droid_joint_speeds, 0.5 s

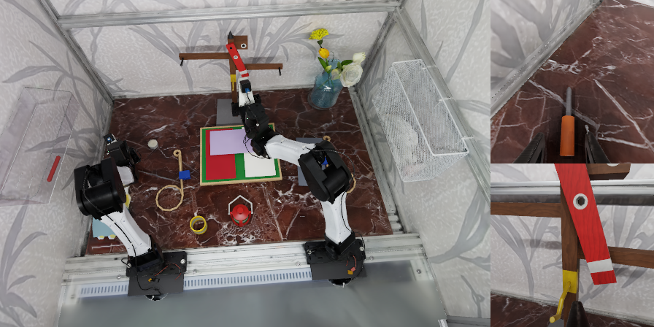R joints 35 119 79 44 23 -3, 533 -15 262, 98 20 8, 20 -98 1, 0. L joints 17 112 45 32 -12 -8, 434 477 27, 70 44 -56, 52 -85 -1, 37. Camera -135 4 987, 45 -2 -89, -7 -100 -1

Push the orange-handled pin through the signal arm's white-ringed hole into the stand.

[0.00, 0.00, 0.00, 0.00, 0.00, 0.00, 1.00, 0.01, 0.11, 0.06, 0.05, 0.01, 0.01, 0.62]
